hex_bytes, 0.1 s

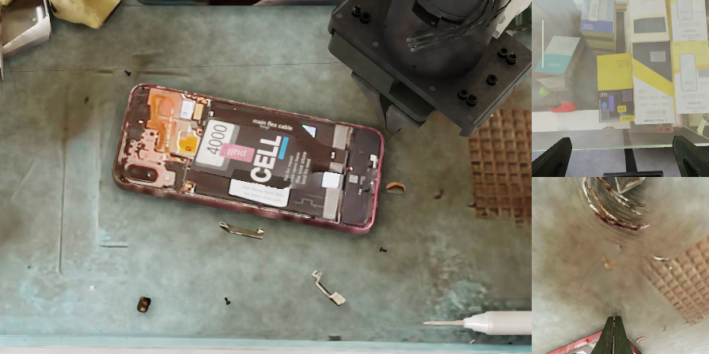R 171 682 390, 0 100 -2, 76 -1 -65, 3. L -369 396 247, -2 88 47, 100 -1 5, 92. Camera 700, 12 89 45, 99 -13 0

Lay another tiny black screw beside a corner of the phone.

800800800800800800D4A800800800800800800000
